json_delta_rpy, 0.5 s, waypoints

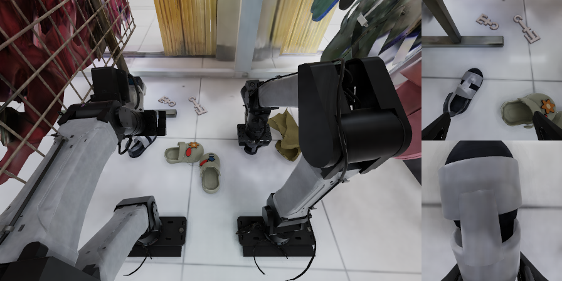R 272 -136 29, 10 -3 -99, -1 -100 3, 49. L 260 189 158, 66 0 -75, 0 -100 0, 95. Camera -113 -1 561, 61 1 -79, 0 -100 -1

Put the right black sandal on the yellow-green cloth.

{"right": {"position": {"x": 17.2, "y": 6.0, "z": -7.4}, "rotation": {"roll": 1.1, "pitch": -3.3, "yaw": 1.7}, "grip": 0.31}, "left": {"position": {"x": -0.1, "y": 0.0, "z": -0.1}, "rotation": {"roll": 0.0, "pitch": -0.1, "yaw": -0.1}}}
